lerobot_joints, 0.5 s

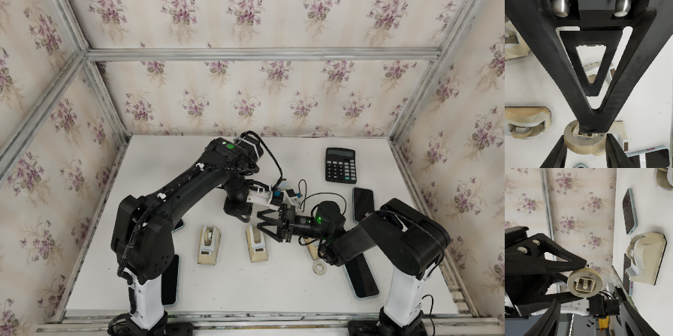R joints 33 108 30 76 -46 90, 266 21 151, 17 99 -2, -3 -1 -100, 57. L joints -35 107 99 -77 13 65, 280 61 166, -7 -22 -97, -98 19 3, 37. Camera -135 59 870, 64 -2 -77, -1 -100 1
{"right_j1.pos": 33.3, "right_j2.pos": 108.3, "right_j3.pos": 30.2, "right_j4.pos": 76.0, "right_j5.pos": -46.2, "right_j6.pos": 90.2, "right_grip.pos": 61, "left_j1.pos": -35.1, "left_j2.pos": 107.4, "left_j3.pos": 99.2, "left_j4.pos": -77.4, "left_j5.pos": 13.0, "left_j6.pos": 65.2, "left_grip.pos": 39}

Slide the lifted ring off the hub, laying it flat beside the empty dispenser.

{"right_j1.pos": 32.7, "right_j2.pos": 108.3, "right_j3.pos": 30.1, "right_j4.pos": 76.8, "right_j5.pos": -47.5, "right_j6.pos": 90.2, "right_grip.pos": 62, "left_j1.pos": -39.3, "left_j2.pos": 107.1, "left_j3.pos": 98.7, "left_j4.pos": -75.6, "left_j5.pos": 12.8, "left_j6.pos": 59.9, "left_grip.pos": 32}
